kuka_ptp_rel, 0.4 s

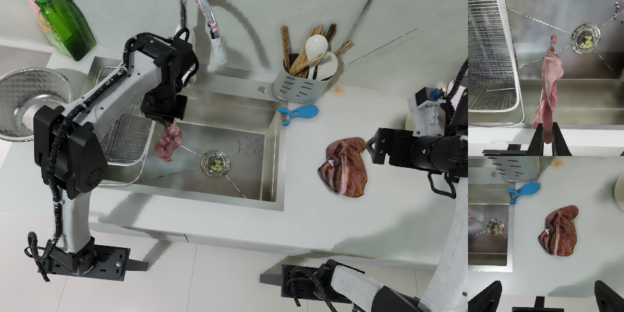R joints -13 77 98 -84 -7 -12, 275 -355 304, 46 2 -89, 1 -100 -2, 94. L joints -23 122 113 -85 -1 -22, 363 153 120, -6 4 -100, -4 -100 -3, 9. Camera -1 5 819, 38 -5 -92, 9 -99 10

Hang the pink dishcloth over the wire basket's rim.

L: PTP_REL {A1 1.38, A2 2.31, A3 0.92, A4 1.19, A5 -0.19, A6 0.99}
L: GRIP(0.0)
